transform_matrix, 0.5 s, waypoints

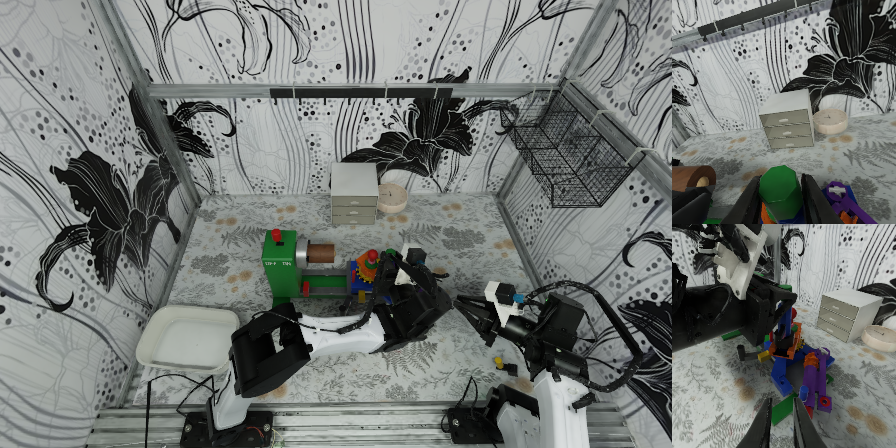R 203 -225 214, 60 78 -16, 79 -61 1, 18. L 316 -76 234, 99 14 -4, 13 -97 -22, 27. Camera -125 60 884, 64 -1 -77, -1 -100 0
right matrix: 0.093 0.792 0.604 0.203 0.136 -0.611 0.780 -0.225 0.986 0.009 -0.164 0.214; gripper: 0.018
left matrix: 0.072 0.127 0.989 0.316 -0.216 -0.966 0.139 -0.076 0.974 -0.224 -0.042 0.234; gripper: 0.027

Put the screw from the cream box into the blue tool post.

right matrix: 0.093 0.792 0.603 0.203 0.135 -0.610 0.781 -0.225 0.986 0.009 -0.164 0.214; gripper: 0.017
left matrix: 0.040 0.004 0.999 0.314 -0.216 -0.976 0.012 -0.077 0.976 -0.217 -0.038 0.231; gripper: 0.008
